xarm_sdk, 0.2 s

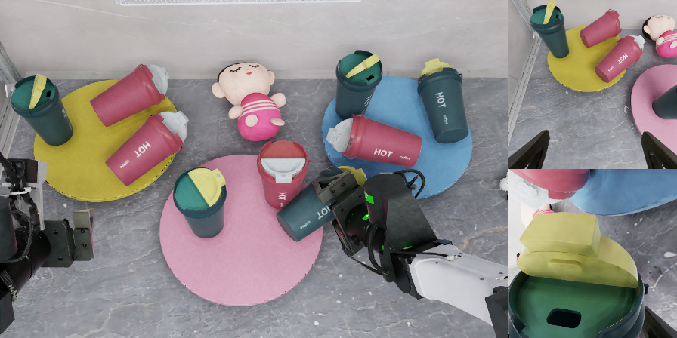R 392 -115 77, 67 46 -59, -43 -42 -80, 93. L 295 299 225, 77 -1 -64, 0 -100 0, 93. Camera -4 -6 866, 51 3 -86, 1 -100 -2
right.set_servo_cartesian([392.0, -115.2, 76.8, -126.4, -4.7, -52.2])
right.set_gripper_position(843)
left.set_servo_cartesian([295.2, 298.9, 224.9, 179.6, -50.3, 0.1])
left.set_gripper_position(850)

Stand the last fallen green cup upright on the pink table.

right.set_servo_cartesian([391.7, -112.2, 75.8, -126.2, -4.5, -53.0])
right.set_gripper_position(850)
left.set_servo_cartesian([295.2, 298.9, 224.9, 179.6, -50.2, 0.1])
